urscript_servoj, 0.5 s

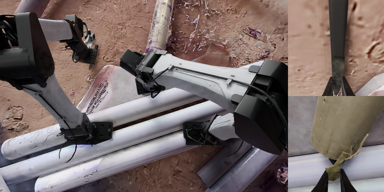R joints 55 102 64 -54 0 44, 171 -8 124, -3 -2 -100, 17 -98 2, 22. L joints 6 122 68 -38 -1 18, 339 290 22, -4 1 -100, -20 -98 0, 16. Camera 43 18 703, 17 0 -99, 0 -100 0
servoj([0.9568, 1.7754, 1.1206, -0.9509, -0.0056, 0.7730]) # right
rq_move(196) # right
servoj([0.1113, 2.1256, 1.1833, -0.6704, -0.0112, 0.3102]) # left
rq_move(212) # left

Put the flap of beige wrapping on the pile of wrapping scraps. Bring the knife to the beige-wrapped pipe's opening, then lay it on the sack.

servoj([0.9262, 1.7458, 1.2232, -1.0701, 0.0001, 0.7387]) # right
rq_move(215) # right
servoj([0.1139, 2.0393, 1.2278, -0.7651, 0.0019, 0.3045]) # left
rq_move(228) # left
